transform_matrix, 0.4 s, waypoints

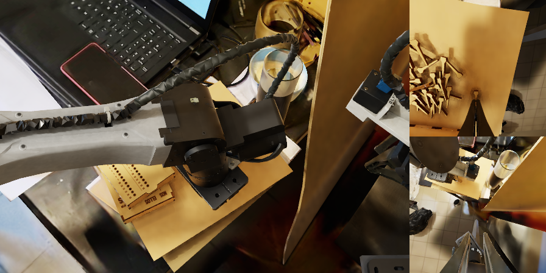R 114 -264 221, 29 40 -87, 82 -58 0, 24. L 143 -65 61, 11 -10 -99, -77 -64 -2, 3. Camera -106 -52 748, 43 0 -90, 0 -100 0
right matrix: 0.502 0.816 0.287 0.114 0.709 -0.579 0.403 -0.264 0.495 0.002 -0.869 0.221; gripper: 0.024
left matrix: 0.626 -0.772 0.113 0.143 -0.765 -0.635 -0.102 -0.065 0.150 -0.023 -0.988 0.061; gripper: 0.003

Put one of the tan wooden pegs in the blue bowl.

right matrix: 0.502 0.816 0.287 0.114 0.710 -0.578 0.402 -0.265 0.494 0.002 -0.870 0.220
left matrix: 0.616 -0.777 0.128 0.143 -0.752 -0.629 -0.196 -0.071 0.233 0.024 -0.972 0.098; gripper: 0.000
